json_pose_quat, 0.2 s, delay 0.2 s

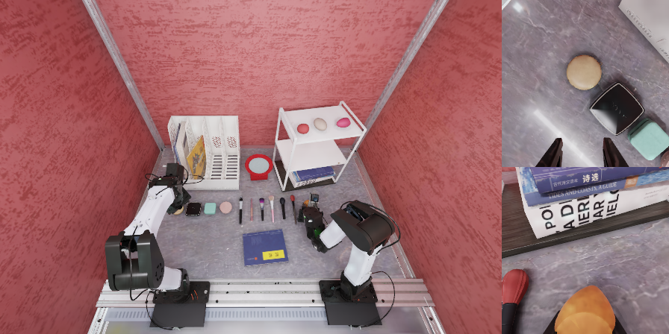R 351 -220 22, 90 -12 -42, -14 -99 -1, 31. L 300 361 127, 24 25 -94, 72 -69 0, 32. Camera -110 58 884, 63 -1 -78, -1 -100 0
{"right": {"position": [0.351, -0.220, 0.022], "rotation": [0.034, 0.842, -0.060, 0.536], "gripper": 0.031}, "left": {"position": [0.300, 0.361, 0.127], "rotation": [0.067, -0.906, -0.386, -0.162], "gripper": 0.032}}

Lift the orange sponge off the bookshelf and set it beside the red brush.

{"right": {"position": [0.343, -0.228, 0.019], "rotation": [0.045, 0.842, -0.072, 0.532], "gripper": 0.020}, "left": {"position": [0.300, 0.360, 0.127], "rotation": [0.066, -0.906, -0.386, -0.162]}}
